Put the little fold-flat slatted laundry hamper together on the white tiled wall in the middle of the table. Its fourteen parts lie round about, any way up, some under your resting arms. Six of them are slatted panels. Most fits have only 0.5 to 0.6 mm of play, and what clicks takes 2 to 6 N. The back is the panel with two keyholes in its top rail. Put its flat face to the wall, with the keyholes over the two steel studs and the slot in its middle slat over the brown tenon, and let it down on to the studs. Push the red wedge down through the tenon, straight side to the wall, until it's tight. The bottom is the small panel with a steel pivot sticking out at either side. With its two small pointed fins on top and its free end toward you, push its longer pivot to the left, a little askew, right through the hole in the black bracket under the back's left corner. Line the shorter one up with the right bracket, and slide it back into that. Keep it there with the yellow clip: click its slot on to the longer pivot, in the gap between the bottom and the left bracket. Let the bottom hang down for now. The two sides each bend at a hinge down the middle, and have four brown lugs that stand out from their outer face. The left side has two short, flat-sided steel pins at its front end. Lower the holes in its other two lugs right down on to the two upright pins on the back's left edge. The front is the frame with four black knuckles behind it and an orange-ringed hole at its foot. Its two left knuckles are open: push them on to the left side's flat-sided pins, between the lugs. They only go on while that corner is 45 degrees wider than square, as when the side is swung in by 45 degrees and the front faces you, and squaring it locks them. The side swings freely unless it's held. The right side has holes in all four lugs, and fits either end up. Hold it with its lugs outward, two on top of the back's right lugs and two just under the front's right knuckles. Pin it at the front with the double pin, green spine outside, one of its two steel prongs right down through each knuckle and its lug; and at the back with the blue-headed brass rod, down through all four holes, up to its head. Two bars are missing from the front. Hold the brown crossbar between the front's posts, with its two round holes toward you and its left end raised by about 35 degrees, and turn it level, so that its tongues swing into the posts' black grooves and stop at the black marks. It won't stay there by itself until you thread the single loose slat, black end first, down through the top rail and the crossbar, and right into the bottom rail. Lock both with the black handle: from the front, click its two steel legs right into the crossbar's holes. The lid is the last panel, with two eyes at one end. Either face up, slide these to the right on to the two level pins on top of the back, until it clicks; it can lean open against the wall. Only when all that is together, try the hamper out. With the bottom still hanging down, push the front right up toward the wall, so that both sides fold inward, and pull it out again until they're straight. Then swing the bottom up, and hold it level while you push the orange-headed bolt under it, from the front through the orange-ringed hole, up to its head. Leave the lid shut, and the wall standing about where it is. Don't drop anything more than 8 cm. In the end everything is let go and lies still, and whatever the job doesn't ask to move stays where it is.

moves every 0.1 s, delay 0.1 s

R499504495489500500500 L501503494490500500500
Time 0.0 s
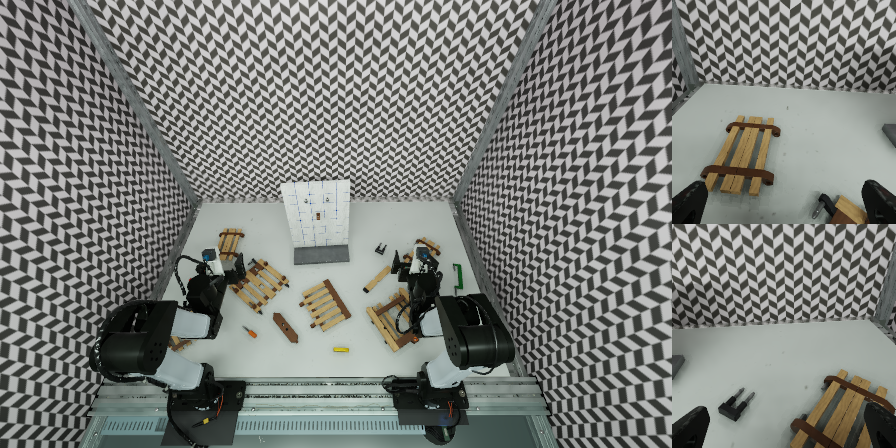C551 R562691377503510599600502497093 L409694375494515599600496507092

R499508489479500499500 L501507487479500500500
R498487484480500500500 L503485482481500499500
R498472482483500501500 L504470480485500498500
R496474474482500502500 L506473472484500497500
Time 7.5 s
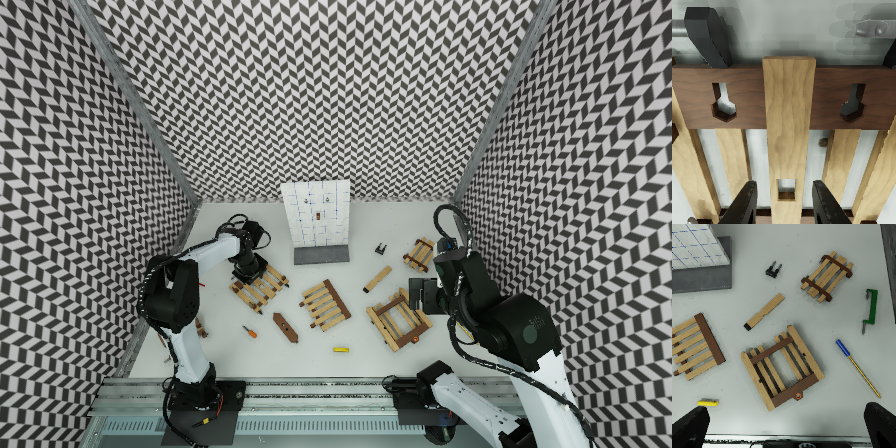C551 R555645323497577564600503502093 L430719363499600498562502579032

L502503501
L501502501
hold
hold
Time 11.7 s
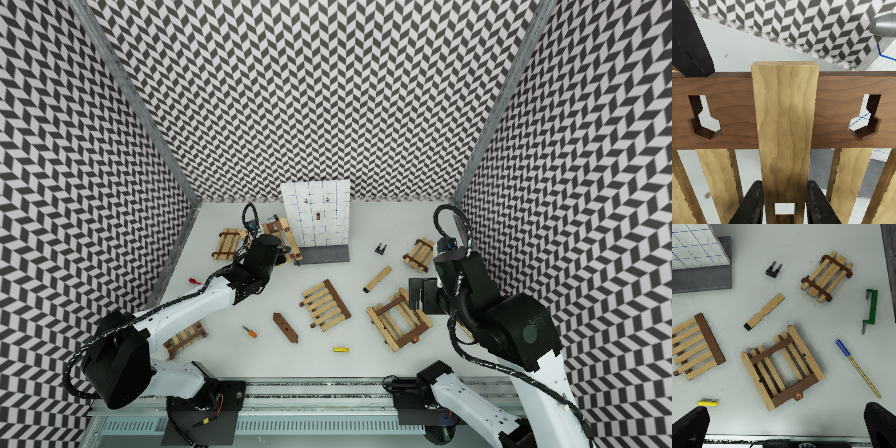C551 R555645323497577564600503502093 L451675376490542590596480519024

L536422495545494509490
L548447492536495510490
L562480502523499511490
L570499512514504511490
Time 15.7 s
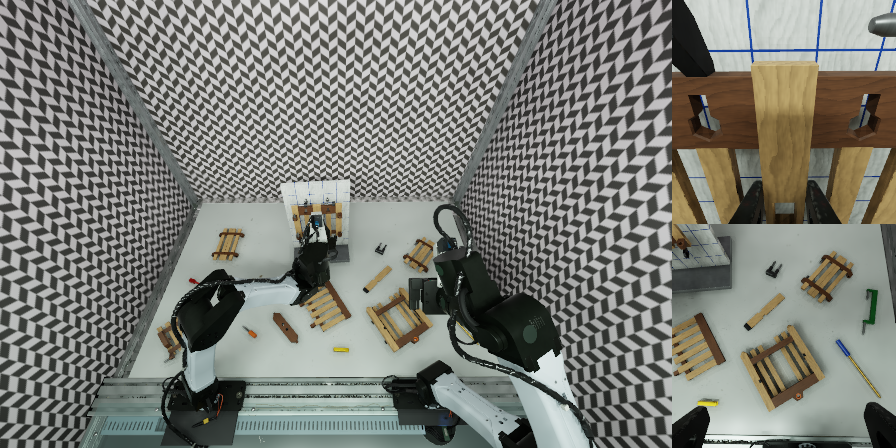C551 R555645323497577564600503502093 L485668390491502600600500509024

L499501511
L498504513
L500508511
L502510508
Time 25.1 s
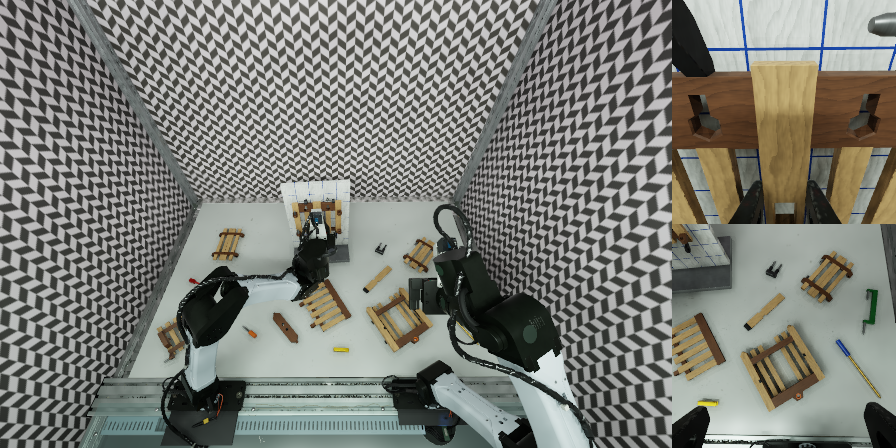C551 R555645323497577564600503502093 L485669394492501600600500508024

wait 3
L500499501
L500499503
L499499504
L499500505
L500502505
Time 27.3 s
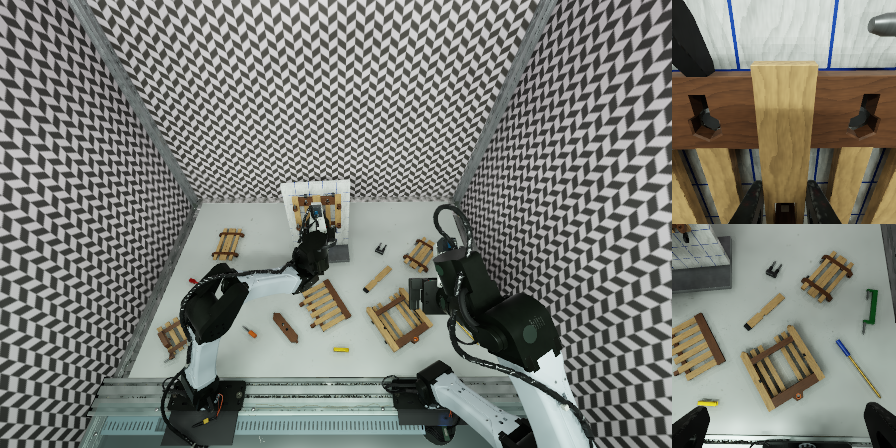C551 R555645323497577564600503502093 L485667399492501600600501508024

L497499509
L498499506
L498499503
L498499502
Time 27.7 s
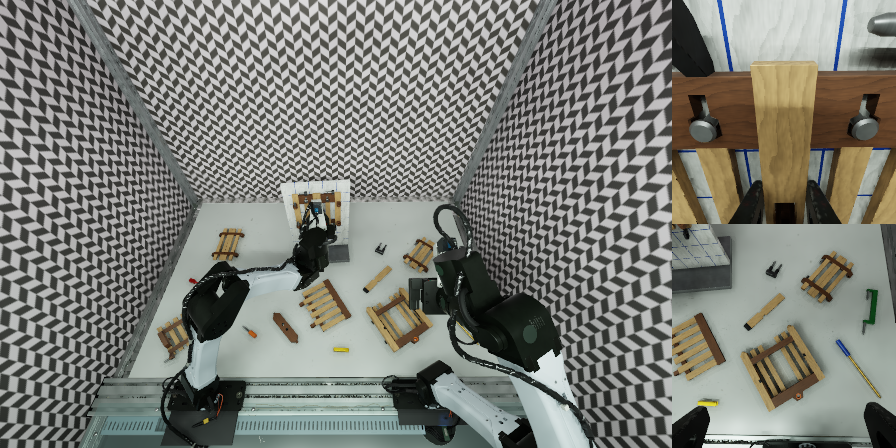C551 R555645323497577564600503502093 L485667401492502600600501508024

L498499502
L498499502
L498499502
L498499501
L498499501
L498499501
L498499501
L498499501
L498499501
L499499501
L500501500
L502503499500500500490
L502504499
L502506499500500501490
L502508498
L503509498499501502490
L502511498
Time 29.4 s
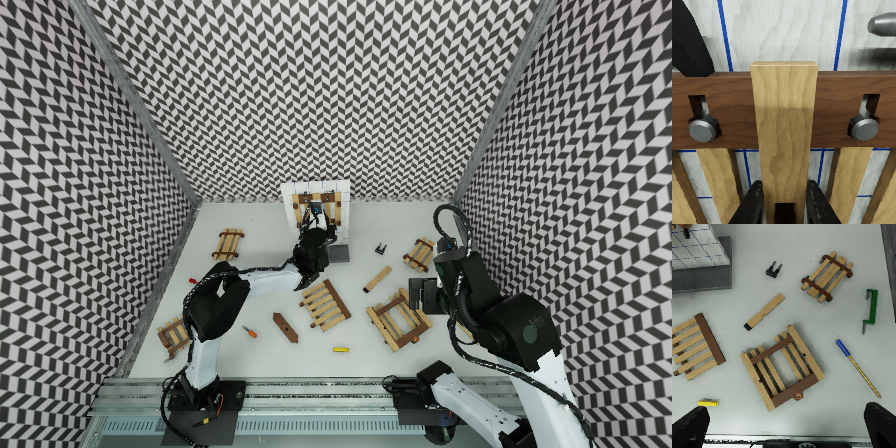C551 R555645323497577564600503502093 L485667401492501600600500508024

L502513498
L502513498
L502513498
L502513498498501502490
L502513498498501502490
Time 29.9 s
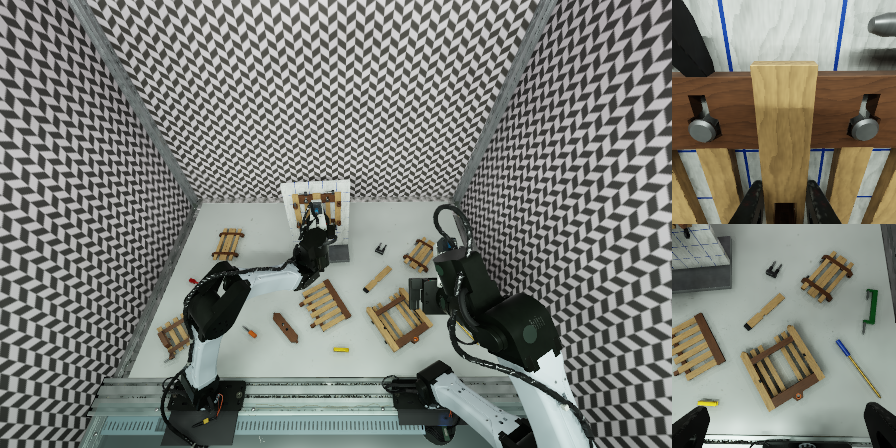C551 R555645323497577564600503502093 L485667401492501600600500508024

L503513498498501502490
L502512498498501502490
L502512498497501502490
L502512498497501502490
L502512498497501502490
L502512498497501502490
L502512498497501502490
L502512498497501502490
L502512498497501502490
L502512498497501502490
L501512499497501502490
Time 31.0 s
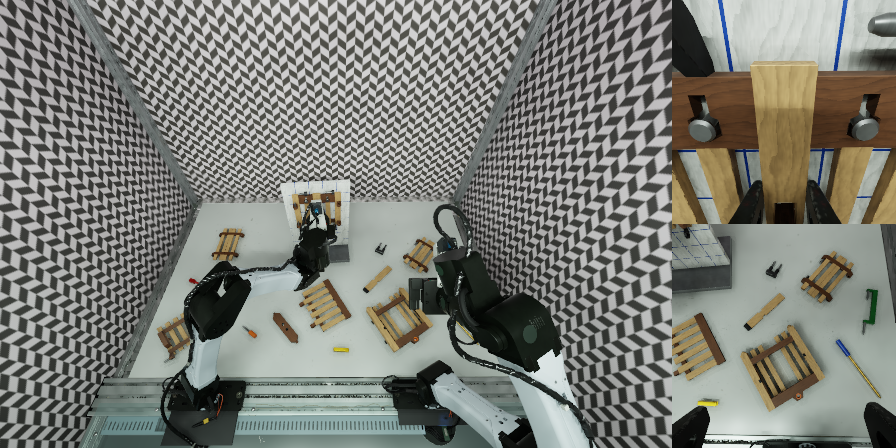C551 R555645323497577564600503502093 L485667401492501600600500508024

L501511499498501502490
L501507500498500503490
L500502501
hold
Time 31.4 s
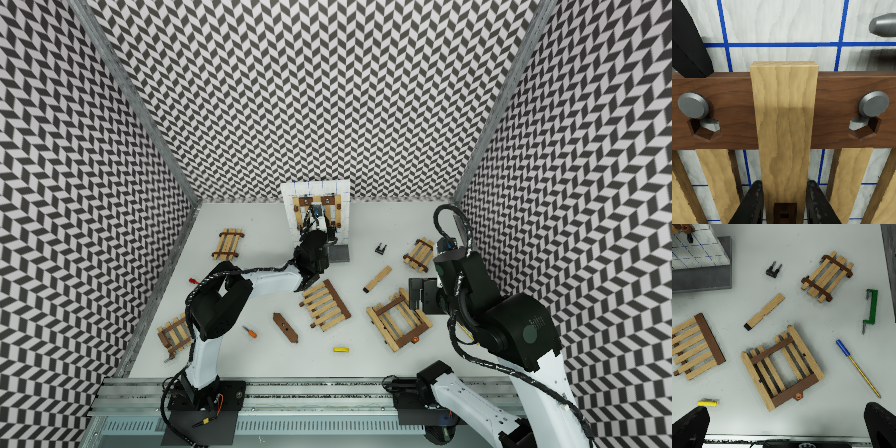C551 R555645323497577564600503502093 L485670401492502600600500508024

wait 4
L501499500500500501514
L502498499500500500510
L502498499500500500509
L502492498502500498500
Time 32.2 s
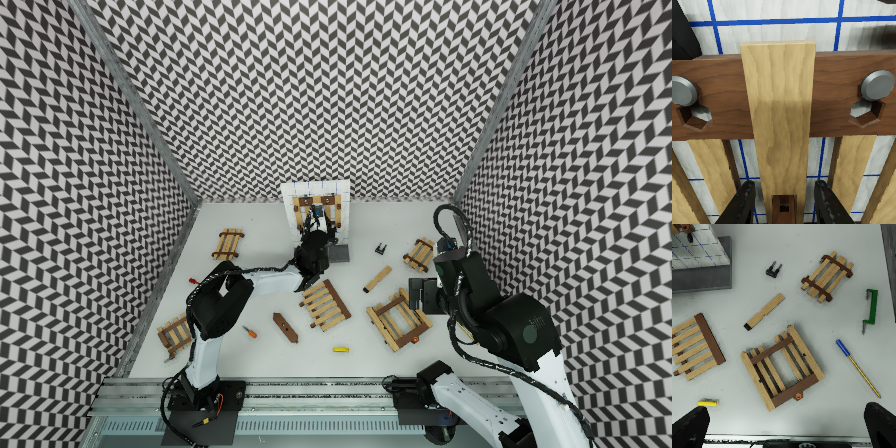C551 R555645323497577564600503502093 L485673402492506600600504508034

L501485492504500496500
L501483487505500495500
L502482482505500495500
L501478480506500494500
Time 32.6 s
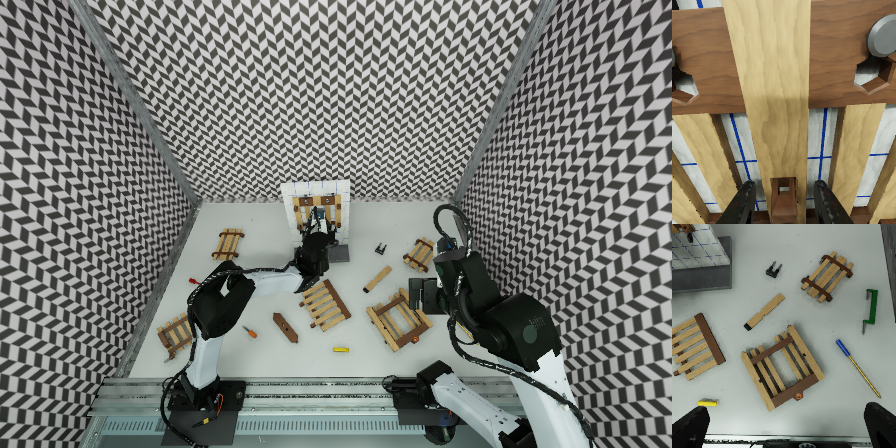C551 R555645323497577564600503502093 L484677401492508599599507507034

L503470479507500492500
L502464480508499491500
L499458484509498490500
L497456485510497490500
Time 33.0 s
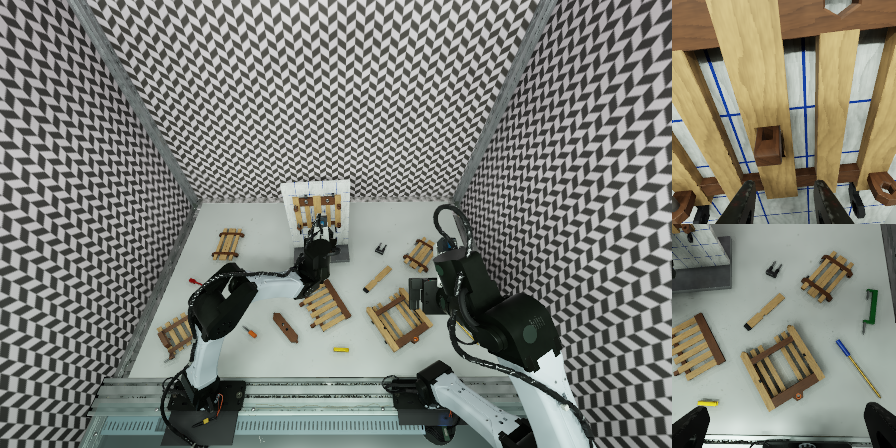C551 R555645323497577564600503502093 L486680397494510599599510505034

L496458484509497490500
L496461482509498490500
L497461482509498490500
L497460486509498490500
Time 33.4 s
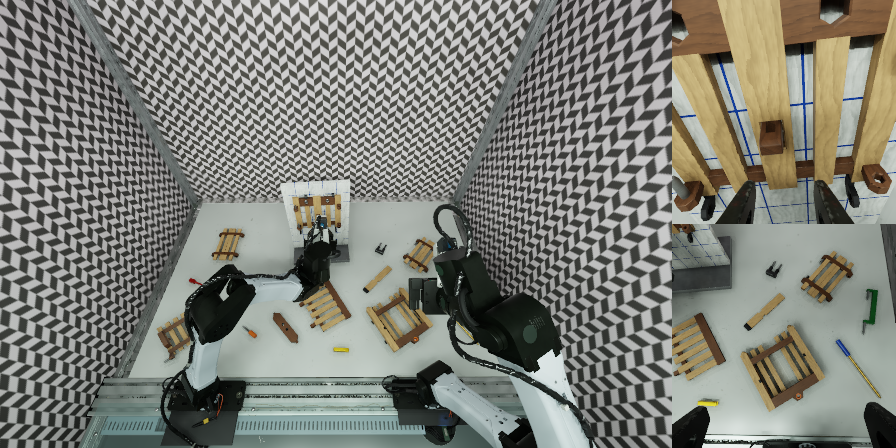C551 R555645323497577564600503502093 L486680394494510599599510505034

L497459490509497490500
L497459491509497490500
L497460492509498490500
L497460492509498489500
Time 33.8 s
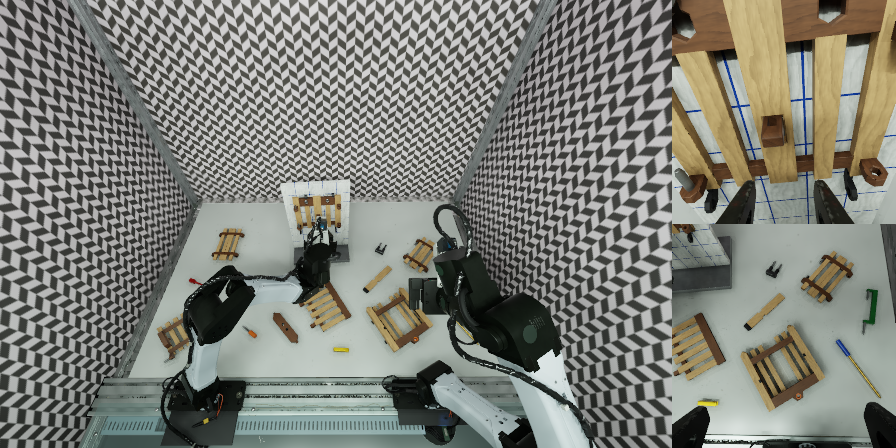C551 R555645323497577564600503502093 L486680394493510599599510505034

L498460492509498489500
L498463492508498490500
L498474495506499493500
L498489498503499496500
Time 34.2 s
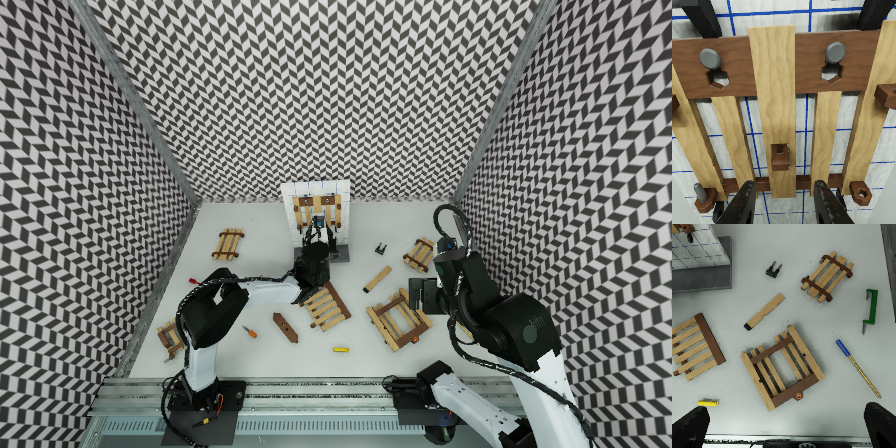C551 R555645323497577564600503502093 L486670391493503600600501507034

hold
L500506501
L501506501
L501506501
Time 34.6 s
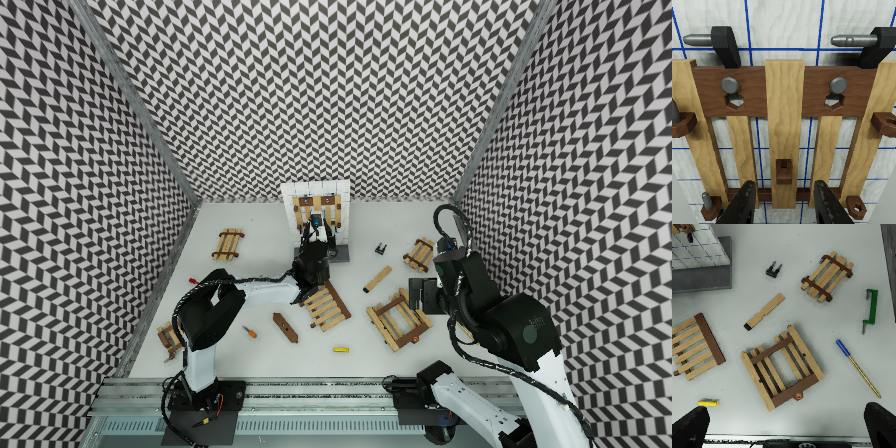C551 R555645323497577564600503502093 L485668391492502600600499508034

L501506501
L501506501
L501506501
L501506501
L501506501
L501505501
L494500494496502503508
L487494486493505504508
L464484475489504504505
L445465467488503502500
L423467468484497501500
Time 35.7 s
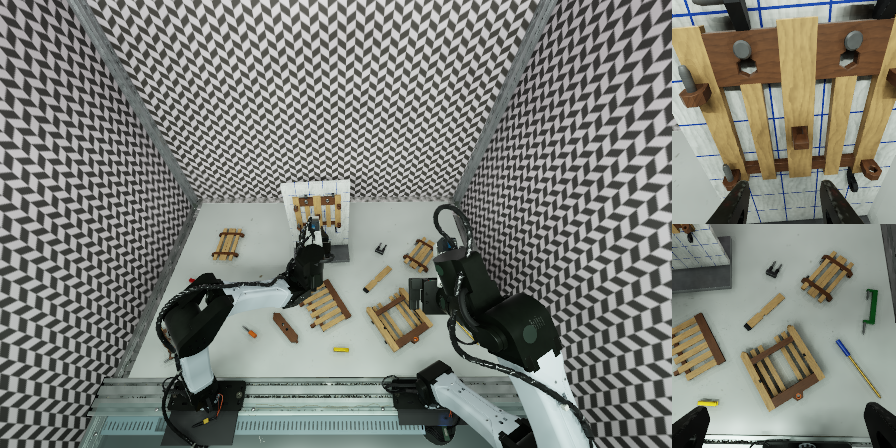C551 R555645323497577564600503502093 L477669384495513599600507505042

L411485470480492504500
L408514472473488508500
L410536472468486511500
L412544468464484510500
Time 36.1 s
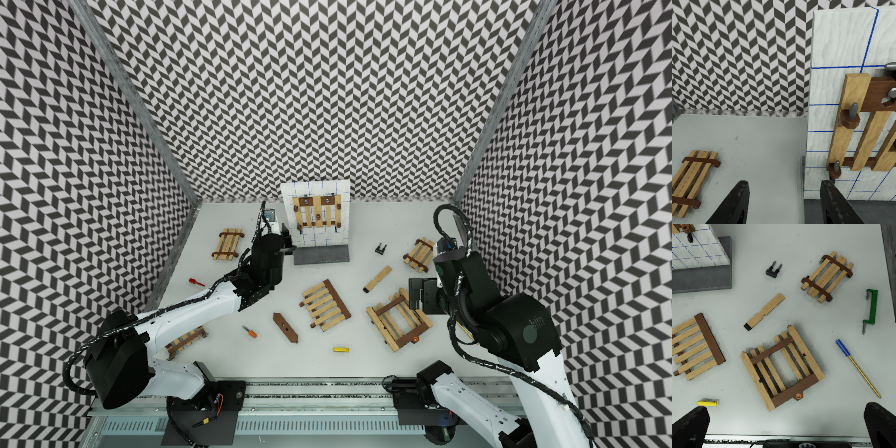C551 R555645323497577564600503502093 L448661377482529594598509516042

L412542463463482508500
L414534455462479504500
L417524450463477500500
L423516442463472494500
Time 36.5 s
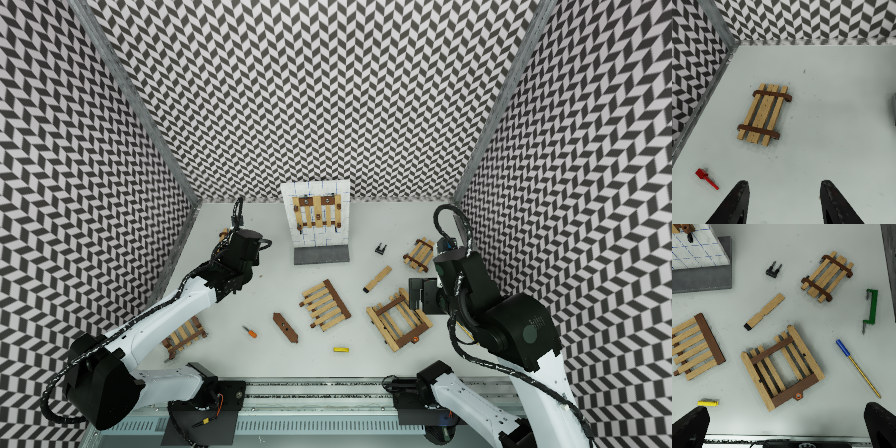C551 R555645323497577564600503502093 L419674367459559570591525532042

L427513435461469490500
L437509435462464482500
L445510438461459476500
L457513457469457468500
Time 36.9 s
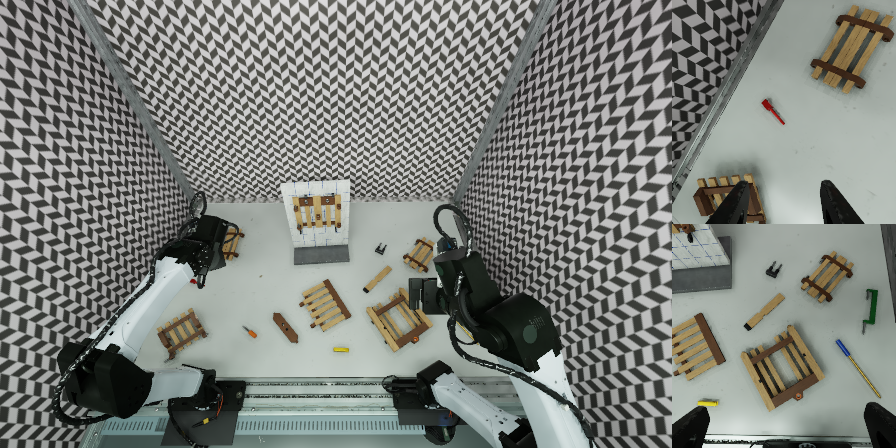C551 R555645323497577564600503502093 L395676353451583528578527556042

L467513475477455463500
L470524507491457461500
L469532534502459462500
L470547546508468470500
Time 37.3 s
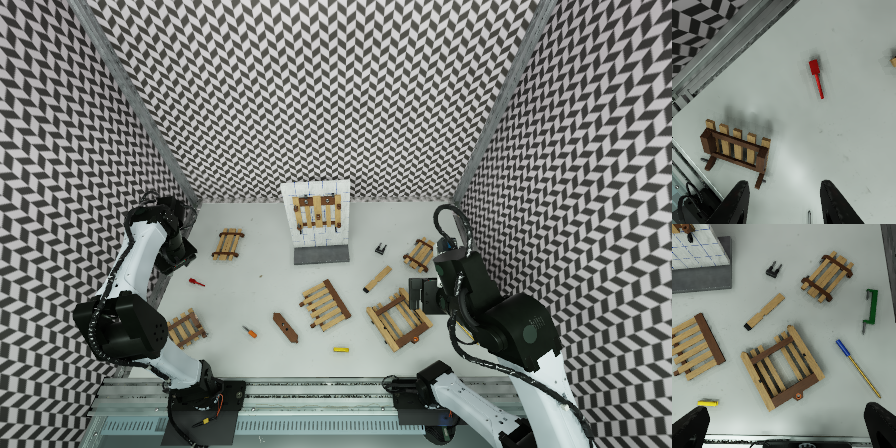C551 R555645323497577564600503502093 L379683354479598497550514585042

L470554553512477478500
L480553540511487487500
L485548530509492493500
L495538511504496496500
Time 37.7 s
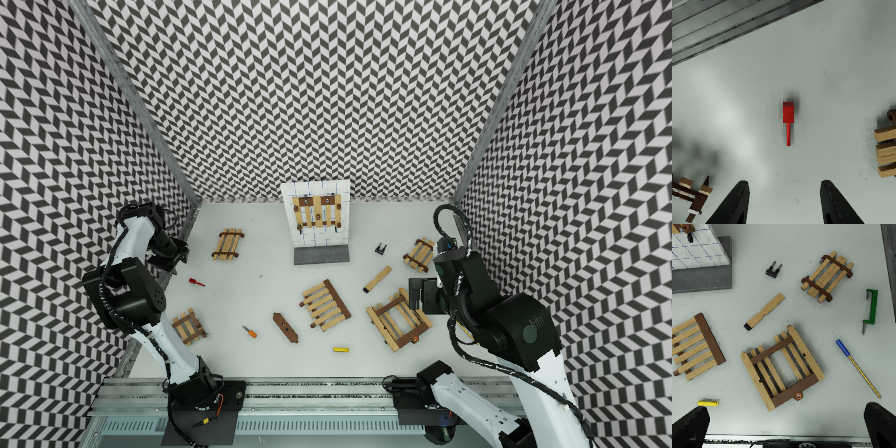C551 R555645323497577564600503502093 L371703366497600500533501594042

L500532498498498496500
L501520495497498497500
L500509497
L499503498
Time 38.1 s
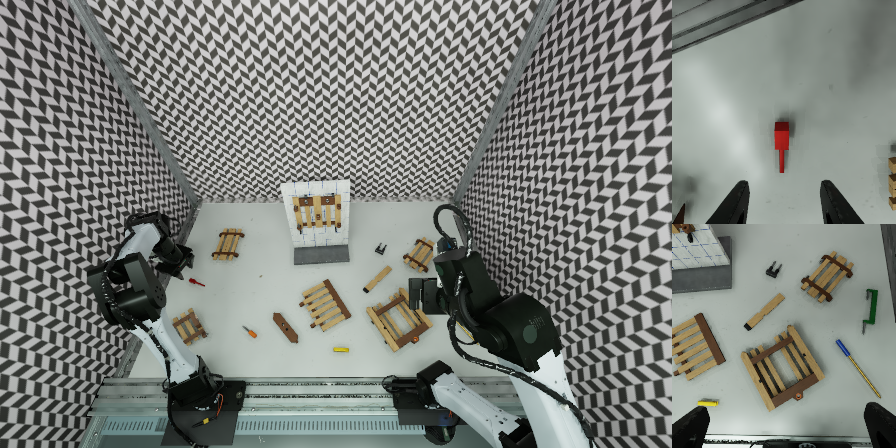C551 R555645323497577564600503502093 L371711366499600499532501595042

L499501497
L499501496
L500501496
L500501496
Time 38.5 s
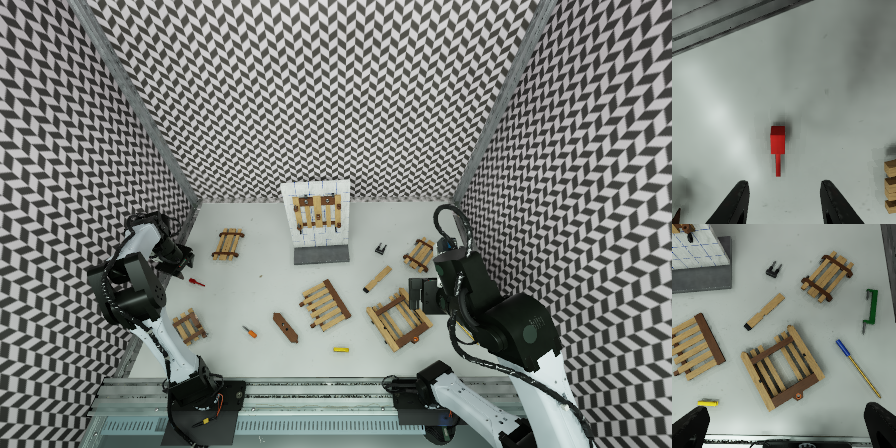C551 R555645323497577564600503502093 L371711366499600500531500595042

L501501496
L501501497
L501500498
hold
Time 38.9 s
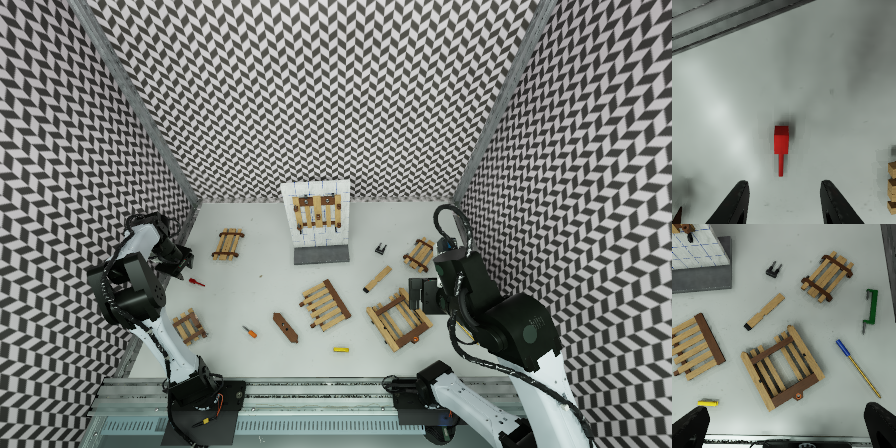C551 R555645323497577564600503502093 L371711366500600499530501595042

hold
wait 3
L501509501501501500500
L502517501501502500500
L503523501
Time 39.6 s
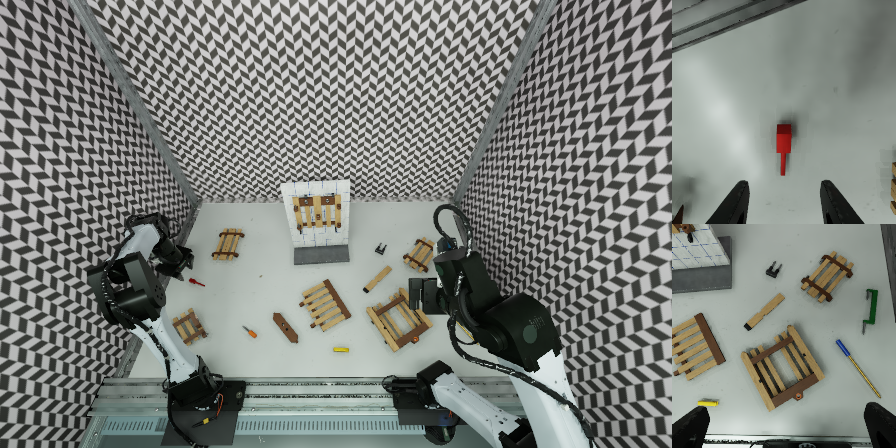C551 R555645323497577564600503502093 L371712365500600498530501595042

L503523501500503500500
L501520503501503500500
L501516504502503500500
L502514503502503500500
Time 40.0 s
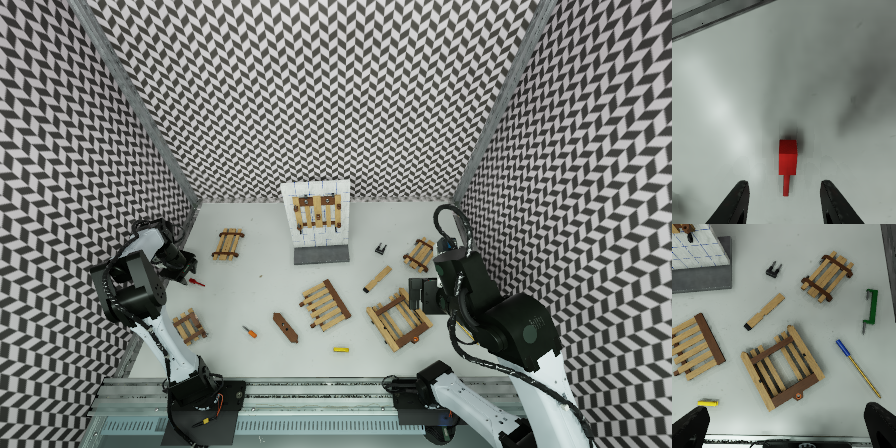C551 R555645323497577564600503502093 L372718365501600497531502595042

L501513503501503500500
L501513502
L501513502
L502512501
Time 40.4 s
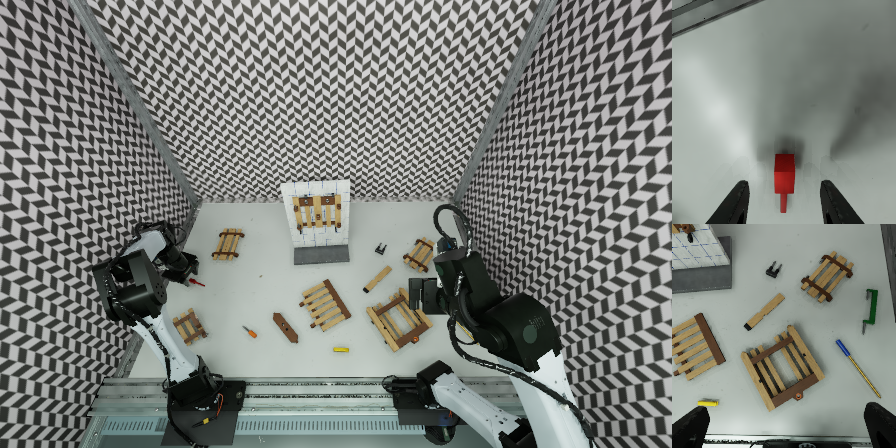C551 R555645323497577564600503502093 L372721365501600498531502595042

L501509501
L501506501
L501505501
L502504500
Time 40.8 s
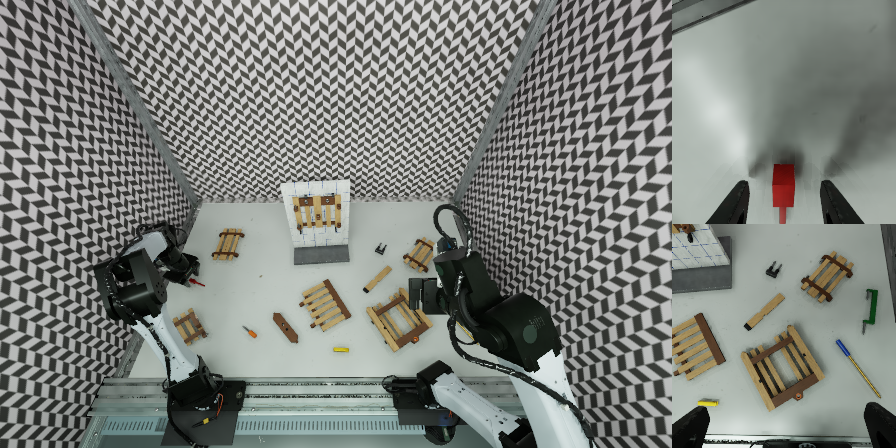C551 R555645323497577564600503502093 L371723365501600498531502595042

L502504500
L502504500
L502503500
L502502500
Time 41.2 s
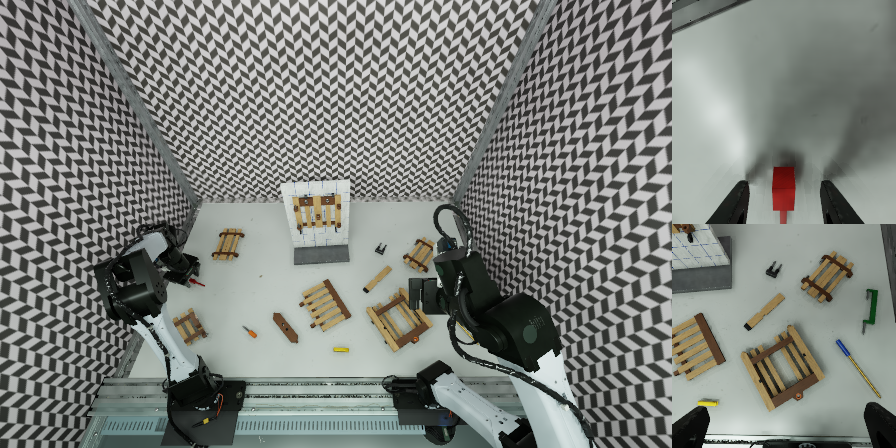C551 R555645323497577564600503502093 L371723365501600498532501595042

L501501500
hold
hold
hold
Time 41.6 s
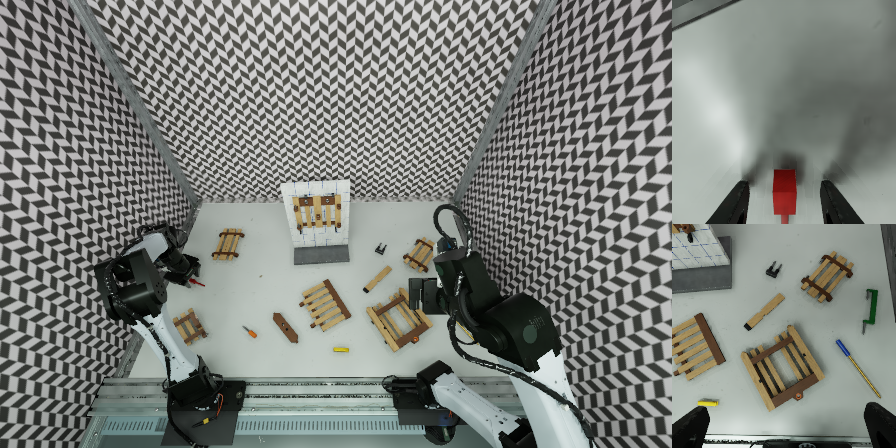C551 R555645323497577564600503502093 L372724365501600498533502594042

L500500501501500500460
L500500501501500500460
L500500500500500500480
L500500499500500500489
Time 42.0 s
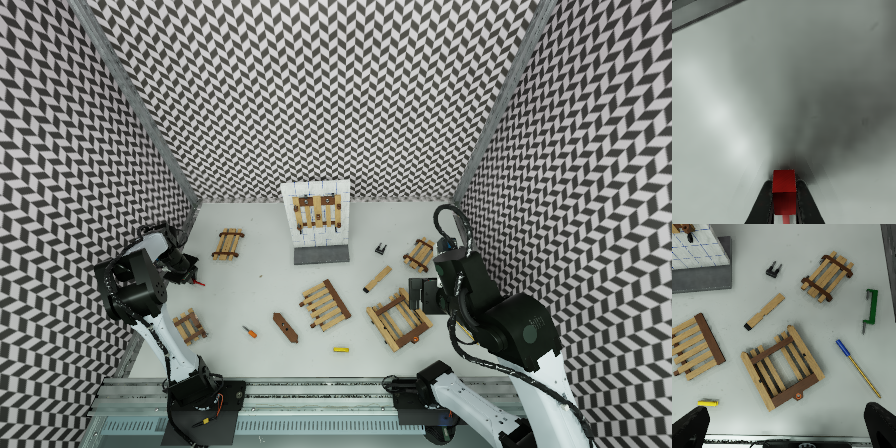C551 R555645323497577564600503502093 L371724365501600498533501594011

L500500499500500500489
L500500500500500500490
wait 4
R492497513504494500500 L503488493497500499490
R484495525507489499500 L506475487494500498490
R473496540510483498500 L500457487494499503490
R465498550512479497500 L492439492497499509490
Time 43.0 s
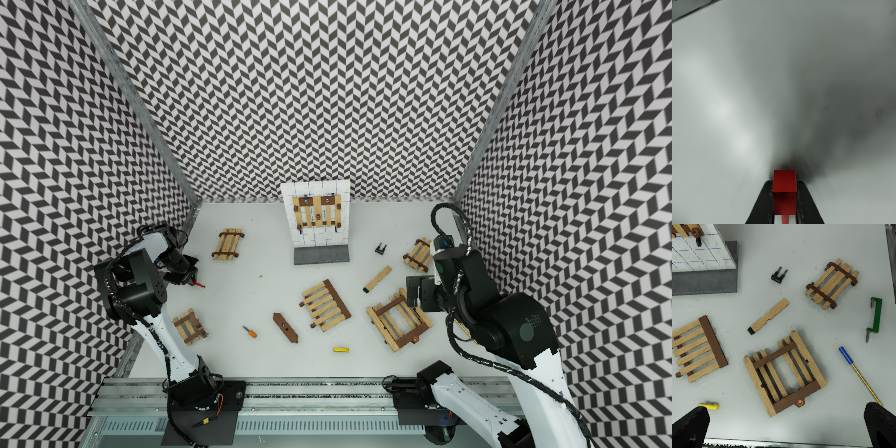C551 R552644327492574566600502509093 L373722362503600493533505594011

R459501557514475497500 L484413505506504527490
R456500559516473498500 L481393514513509543490
R455496559519471499500 L497386529522517552490
R454492558522469500500 L509388541528523556490
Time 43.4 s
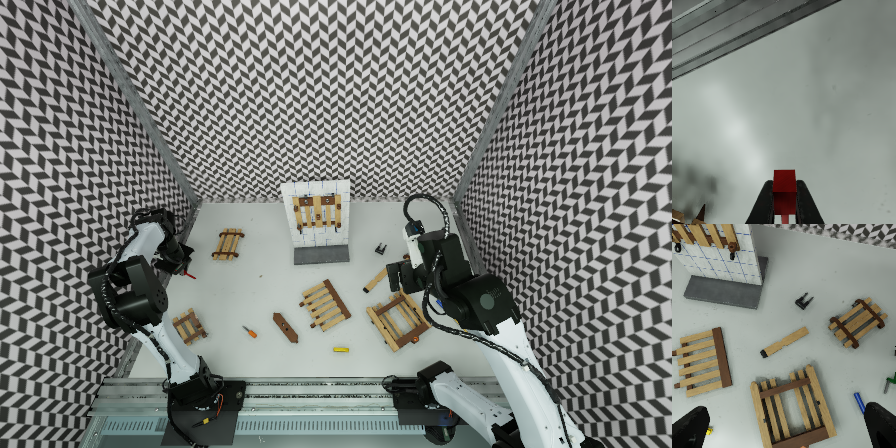C551 R541649343480570569595496531093 L372698366474597503542508591011

R454490557526467499500 L528403545529527552490
R454487555529465499500 L541416544527529548490
R455483552533465498500 L551425540525528541490
R456481550535464498500 L558426537526526536490
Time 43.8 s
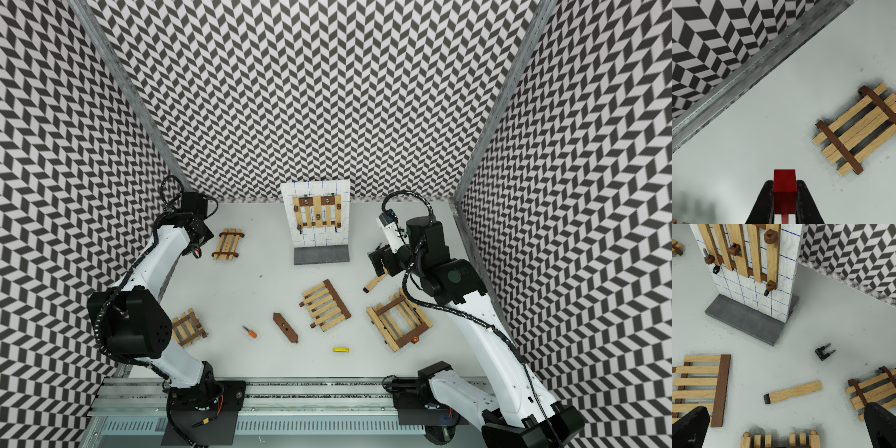C551 R529652359460557572582487556093 L389677379445573541570512571011

R460481544538465496500 L563425529527524530490
R464480539540466495500 L567426523528522526490
R468481532543468494500 L570428515528520521490
R471480528544469493500 L573430509528518517490
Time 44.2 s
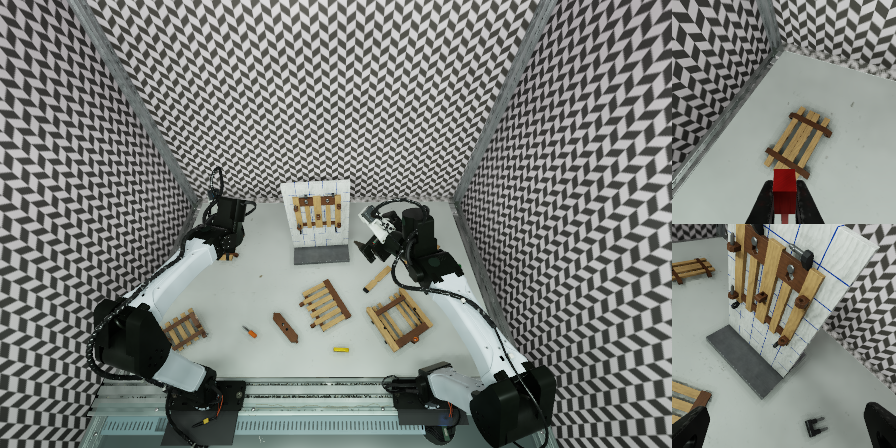C551 R519652372440538570561465571093 L415664387449548571586521547011

R475482523545471492500 L574434502529516511490
R479484520546473490500 L575436496529515507490
R483488514547476489500 L574439490528514501490
R485491511548478488500 L573441486528513497490
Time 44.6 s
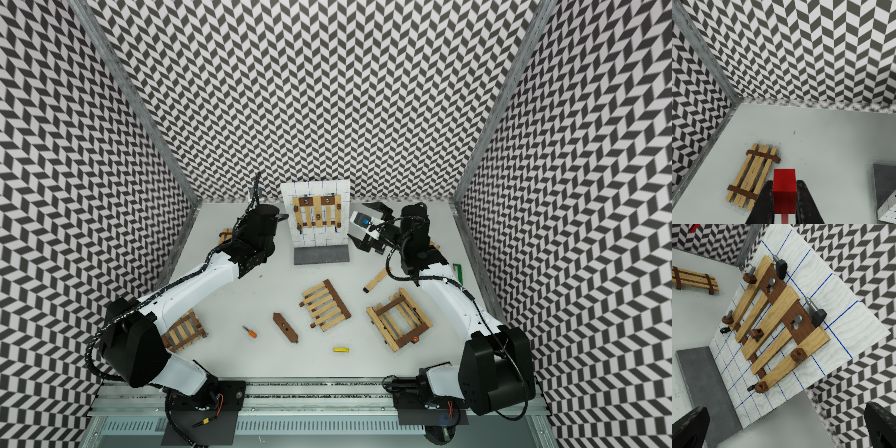C551 R513652380425519564539435565093 L443654388465528590593525529011

R488495508549481488500 L570447485526512491490
R491498507549484487500 L567457486524511488490
R494503505548487487500 L568471492522511484490
R496505504547490487500 L571479496521511481490
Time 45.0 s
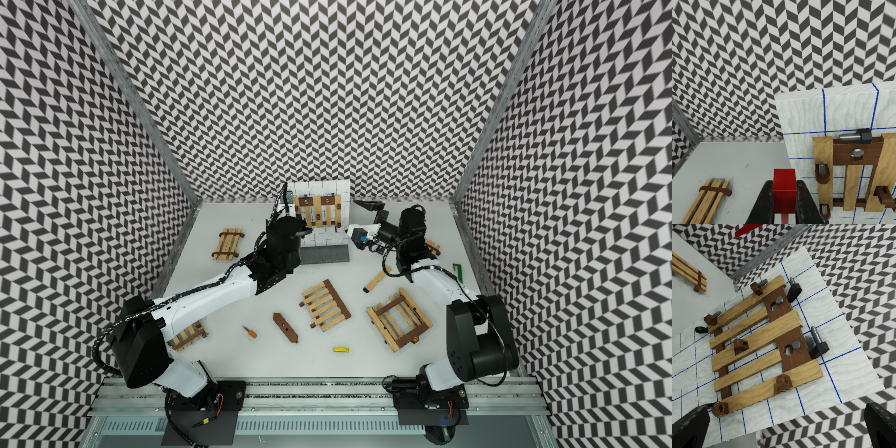C551 R509655384417503555521410538093 L469645383483510598598515515011

R498509503543493488500 L557492512516509482490
R500513503539495488500 L542499526513507483490
R502514503532497490500 L519498534509502487490
R503515504526499492500 L503498536507499490490
